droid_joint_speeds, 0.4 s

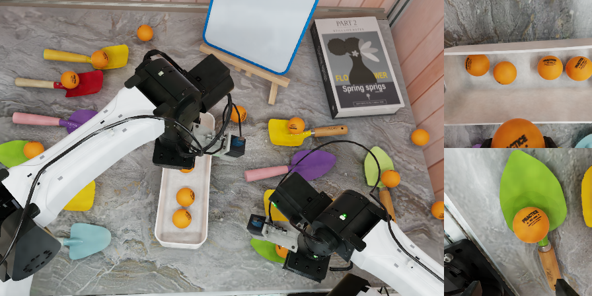R joints 40 59 44 -76 1 -28, 102 -222 92, -3 -3 -100, 93 -38 -1, 56. L joints -47 118 116 -84 -1 51, 278 5 159, 6 -5 -100, -99 14 -6, 38. Camera -4 0 856, 38 -10 -92, -4 -100 9

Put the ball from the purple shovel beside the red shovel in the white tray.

[0.00, 0.04, -0.01, 0.04, -0.01, 0.01, 0.39, -0.04, 0.04, -0.13, 0.14, -0.01, -0.02, 0.63]
